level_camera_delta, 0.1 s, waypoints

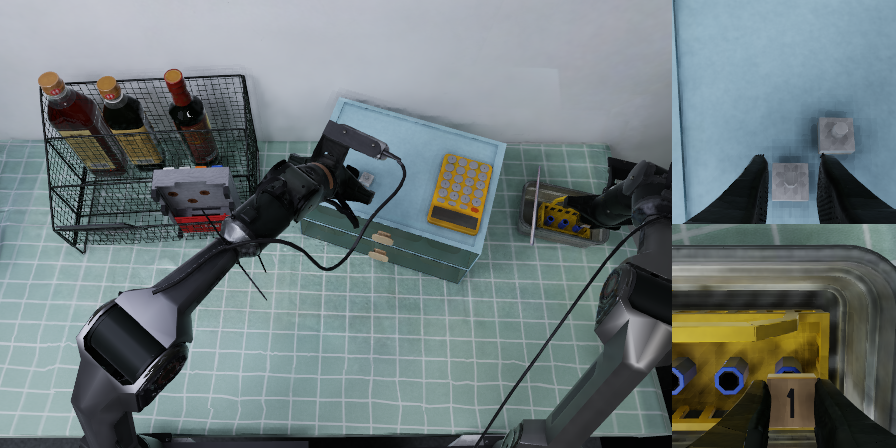R 503 880 427, 4 98 18, 97 1 -25, 19. L 23 722 435, 32 76 57, 87 -1 -49, 19. Camera 937, 1 90 43, 100 -1 0

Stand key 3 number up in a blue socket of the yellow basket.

R501498501501500501489 L503521505498500502501
